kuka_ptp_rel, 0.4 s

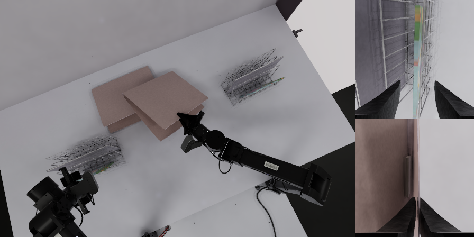R joints 40 95 60 26 15 -57, 417 -8 189, 89 42 -15, 34 -41 84, 3. L joints 21 93 98 -77 6 110, 328 415 179, 32 0 -95, -95 -2 -32, 39. Camera 253 68 922, 21 -8 -97, -39 -92 0

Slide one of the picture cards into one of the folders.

R: PTP_REL {A1 -3.85, A2 8.46, A3 7.53, A4 -0.68, A5 -2.22, A6 -9.90}
R: GRIP(0.0)
L: PTP_REL {A1 0.06, A2 -0.17, A3 -0.12, A4 0.08, A5 0.20, A6 -0.13}
L: GRIP(38.4)
